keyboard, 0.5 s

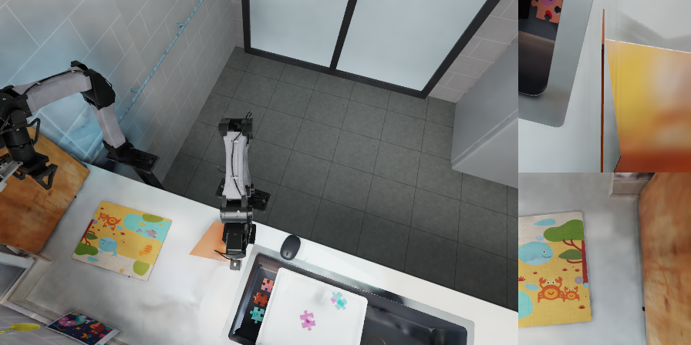R -669 823 365, -15 88 -44, -94 2 35, 92. L -62 1028 231, 0 99 -11, -100 1 7, 3. Camera 1323, 0 90 43, 100 0 0

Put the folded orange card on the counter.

L> s1 x2
